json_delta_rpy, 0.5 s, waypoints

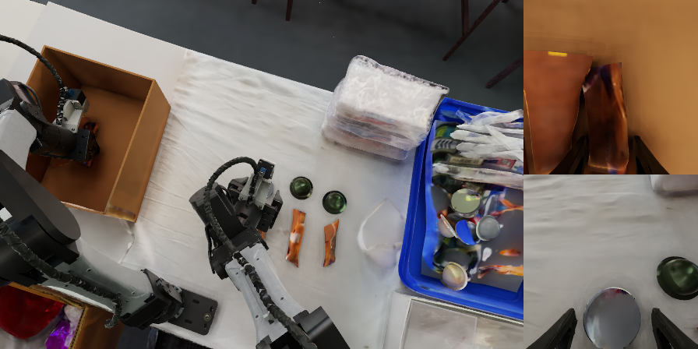R 283 50 36, 71 -6 -70, -9 -100 -1, 70. L 244 458 18, 16 3 -99, 20 -98 1, 43. Camera 150 3 775, 21 7 -97, 33 -95 0

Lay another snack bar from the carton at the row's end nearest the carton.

{"right": {"position": {"x": -5.0, "y": -4.7, "z": -6.1}, "rotation": {"roll": -1.1, "pitch": 0.5, "yaw": 0.3}, "grip": 0.76}, "left": {"position": {"x": 3.0, "y": 0.5, "z": -3.2}, "rotation": {"roll": 0.4, "pitch": -0.3, "yaw": 0.1}, "grip": 0.28}}
